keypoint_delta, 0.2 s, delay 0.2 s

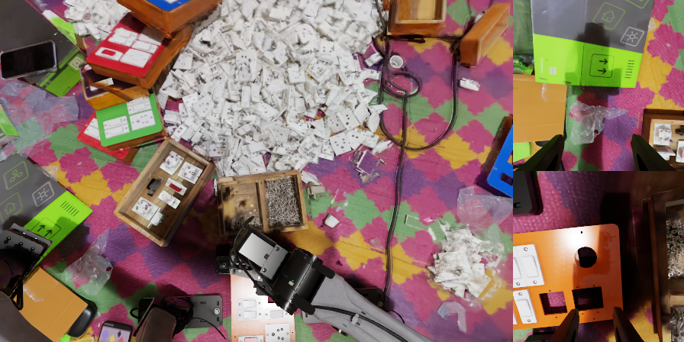R 16 683 -47, -21 98 -3, 5 4 100, 34. L -440 568 -17, -36 91 19, 47 0 88, 65. Camera 769, 0 97 25, 100 0 0

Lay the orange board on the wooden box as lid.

R531503475504499497497501488 L500500500498500496502500504
